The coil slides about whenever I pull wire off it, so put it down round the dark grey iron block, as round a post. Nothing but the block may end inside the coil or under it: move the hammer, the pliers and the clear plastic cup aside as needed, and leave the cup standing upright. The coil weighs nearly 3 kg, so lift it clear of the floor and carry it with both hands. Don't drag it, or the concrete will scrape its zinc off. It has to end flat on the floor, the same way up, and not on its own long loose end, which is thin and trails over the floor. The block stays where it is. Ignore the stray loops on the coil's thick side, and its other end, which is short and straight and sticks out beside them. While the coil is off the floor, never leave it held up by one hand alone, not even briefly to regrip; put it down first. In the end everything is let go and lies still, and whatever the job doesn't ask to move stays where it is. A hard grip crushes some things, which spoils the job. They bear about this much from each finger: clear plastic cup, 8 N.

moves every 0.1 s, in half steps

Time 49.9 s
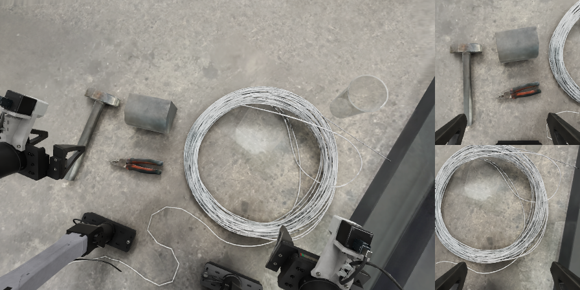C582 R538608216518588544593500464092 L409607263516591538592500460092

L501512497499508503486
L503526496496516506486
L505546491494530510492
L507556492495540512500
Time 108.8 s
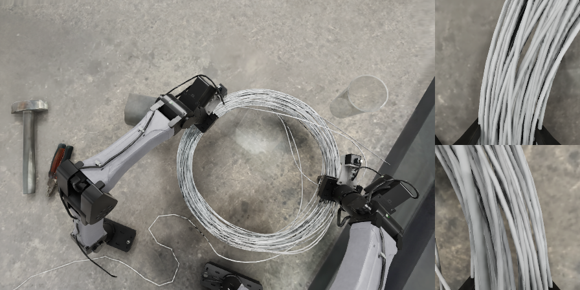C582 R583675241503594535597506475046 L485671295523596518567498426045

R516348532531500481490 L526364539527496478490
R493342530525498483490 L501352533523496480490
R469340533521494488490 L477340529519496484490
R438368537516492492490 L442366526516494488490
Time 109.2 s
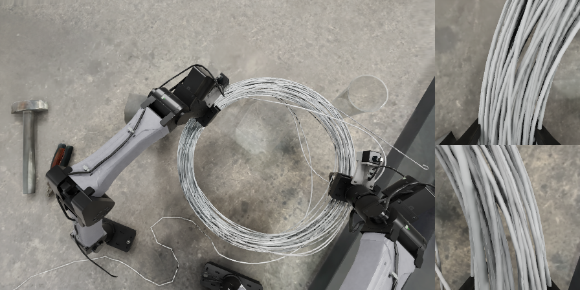C582 R584660244509591541596502474046 L486659299529593524567499425045

R412404543513492494490 L415396526512492492490
R408436540509492496490 L409428523508492494490
R406460535505492497490 L407458519505492496490
R409478527503492496490 L412478516502494495490
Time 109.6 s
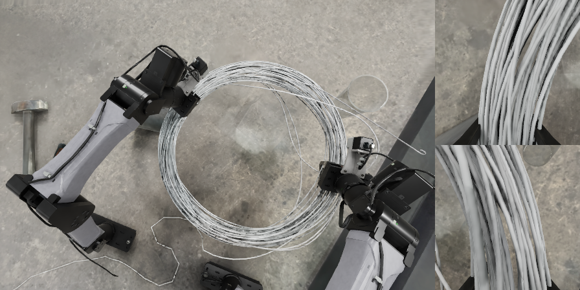C582 R572651252508589545597503477046 L472648304528592529569501428045

R416486519503494496490 L420490515502496495490
R415484522504494494490 L421490516503496492490
R414476529507494492490 L418480520506494490490
R418468533511494490490 L422472523510494488490
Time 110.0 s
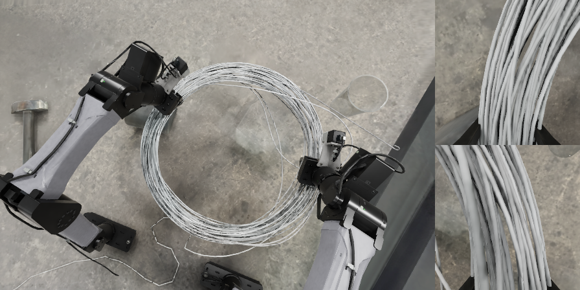C582 R558654255505592540598504479046 L458651305526593525570499429045

R418464538513494491490 L423466529512494488490
R421464539514494488490 L424464531514494487490
R427466538514494488490 L432470529514496487490
R425470539514494488490 L428474526512494488490
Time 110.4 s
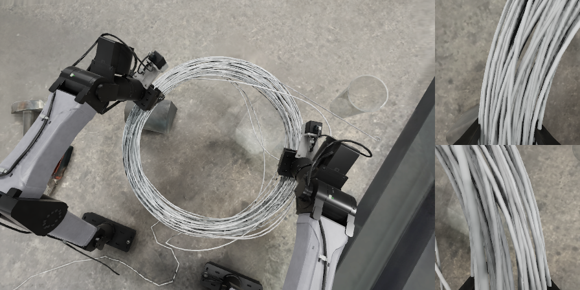C582 R547652260504591540598504480046 L446650308525593526572500430045

R424474540514492488490 L426476527512494488490
R427474538514494488490 L431478527512494488490
R425472539514492488490 L428478526511494486490
R425472541514492488490 L426476527509494487490
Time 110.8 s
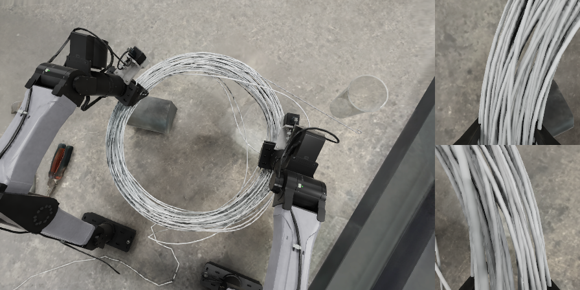C582 R533653265503592540598504482046 L431650312525593527573501432045

R429472541516492488490 L429476524509494487490
R425472543516490488490 L426476523509494487490
R425472548516490488490 L426476525509492487490
R432470551516490488490 L428476526509492487490
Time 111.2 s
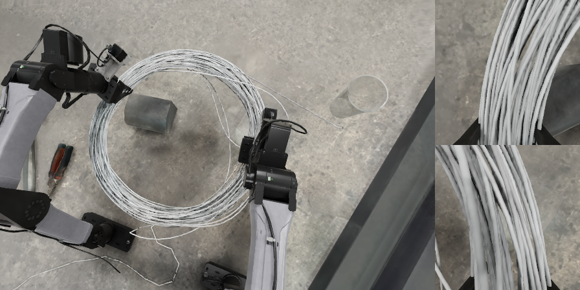C582 R520653268503592540598504482046 L418650314525593528574501432045

R428470558516490488490 L426476530509492487490
R427470565516488488490 L424474535509490487490
R430478566514488488490 L427478538509492487490
R432488565512488488490 L430490539507492488490
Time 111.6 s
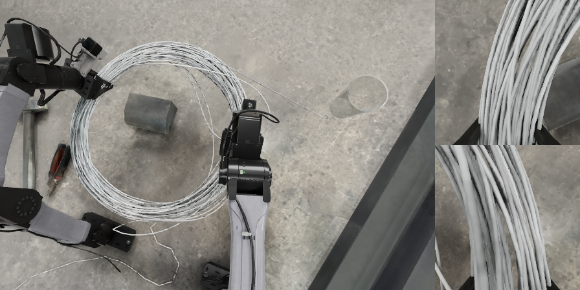C582 R508649274502590543599505485046 L404644317524592532576503435045

R440498554509490487490 L441508534502494486490
R451504546506492486490 L455522531497496486490
R462506536505494484490 L468528527497496484490
R476502532505494484490 L482524522497498484490
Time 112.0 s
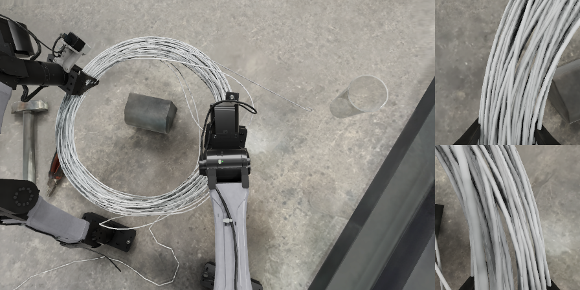C582 R498650278500590543599506487046 L394644319522592533577504436045

R483496533507494483490 L486518520498496483490
R485492534510492484490 L491512522501496484490
R487490537512492483490 L492512524503496483490
R488492535512492483490 L492514524502496481490
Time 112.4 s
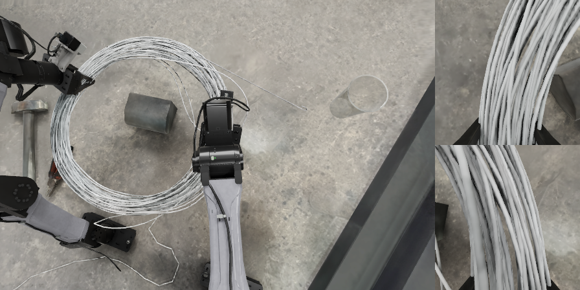C582 R495650279499591542599507487046 L391644320522592533577504436045

R486494536511492481490 L491516522500496482490
R485496534511492481490 L491518522500496482490
R487496533511492481490 L492518520500496482490
R493496532511492481490 L498518519500496482490
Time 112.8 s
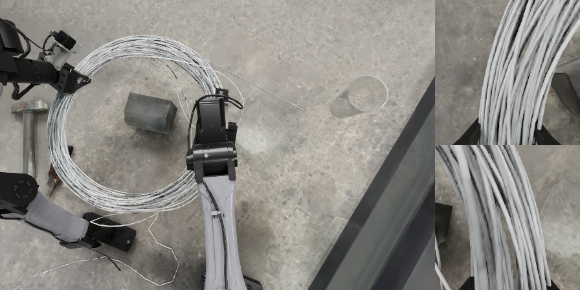C582 R492650280499591542599507487046 L388644321522592533577504437045

R499494530511494481490 L504518518500496482490
R503494530511494481490 L509516518500498482490
R505492529511494481490 L511516517500498482490
R505494529511492481490 L511516517500498482490
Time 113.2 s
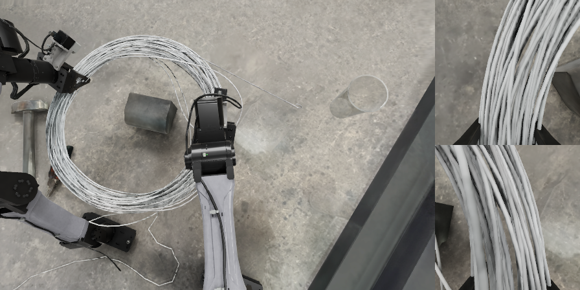C582 R492650280499591542599507487046 L387644321522592533577504437045

R505494529511492481490 L511516517500498482490
R506494526512494483490 L512514514500498482490
R505494524510492484490 L512508512501496484490
R505494520509492487490 L511498508502496486490
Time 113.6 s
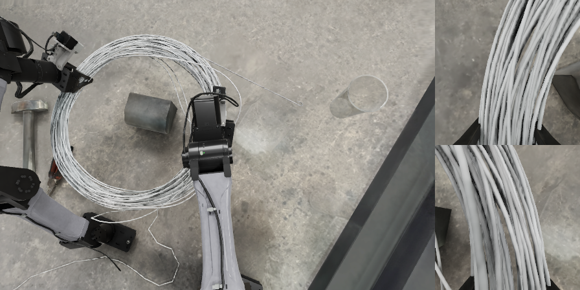C582 R492650282502590544599504487046 L387647323524591532577502436045

R505494515508492489490 L511492504503496487490
R504496509505492491490 L513494498500496491490
R505500502501492493490 L513496496498498492490
R505504496497494495490 L512498492496498493490
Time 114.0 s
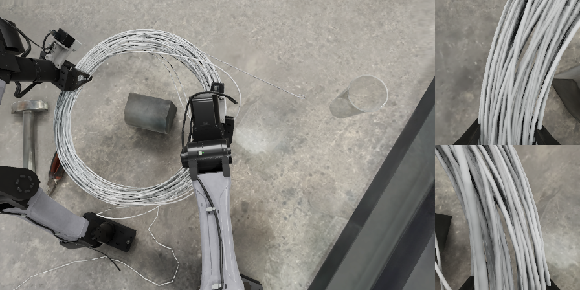C582 R492648285504587548599502489046 L387647324526590535578502437045

R503506492496496495490 L512498492496498493490
R501508488494496496490 L512498492497498495490
R501508488495496498490 L512500492497498495490
R501510488495496498490 L512500492497498495490
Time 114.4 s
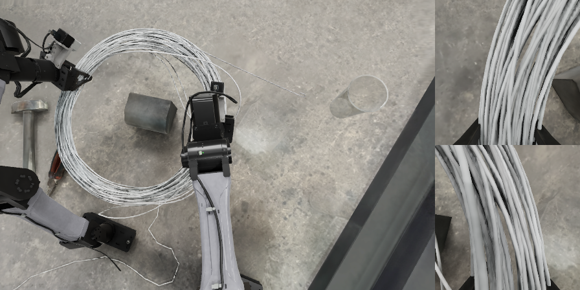C582 R493648285504587549599501489046 L387647324526590534578501437045

R501510488493496499490 L512500492496498495490
R500510487493496499490 L510498493
R498510487493498499490 L506496495
R498510487494498501490 L504496494
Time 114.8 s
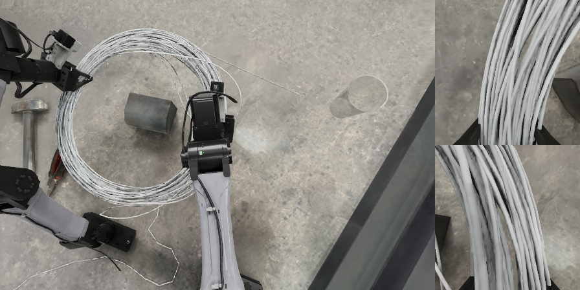C582 R493648285505587549599500490046 L387647323526590534578501437045

R498510487494498501490 L505494496
R498510487494498501490 L505494496
R498508487494498501490 L503494496
R499508489 L503494496
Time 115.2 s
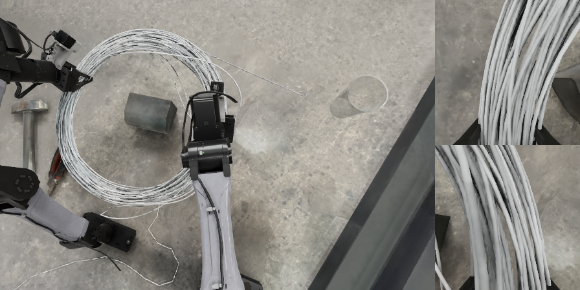C582 R493648285505587549599500490046 L387647323526591533578500438045

R498508487 L504494498
R499508489 L504494498
R499508489 L503494501
R497508490 L501494502
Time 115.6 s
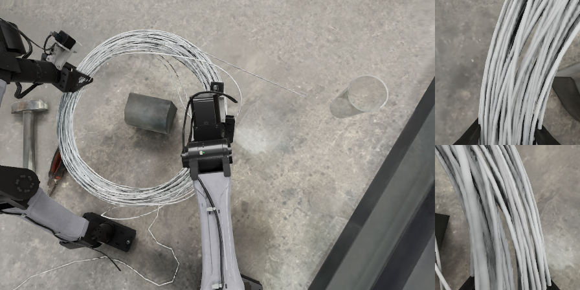C582 R493648285505587548600500490046 L387648323526591532578500438045

R498506492 L501492502
R498506492 L504492503
R496506493 L504492503
R497504495 L504492503
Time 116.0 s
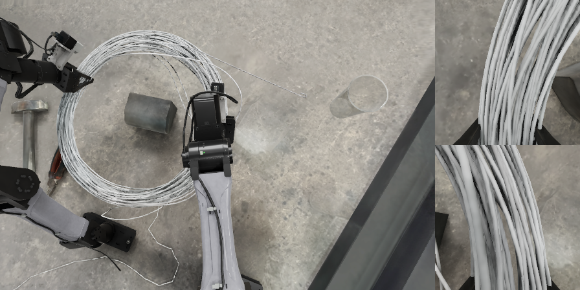C582 R493649284505588548600499490046 L388648322526591532578500437045

R496504495 L502492504
R496504495 L504492503
R496504497 L504492505
R496502497 L504492505
R496504497 L502492504
R496504497 L502492504
R496502497 L504492503
R496522506 L503512514
R495542518 L503532523
R495568531 L502558537
R495594545 L502582550
R496590542 L501582547
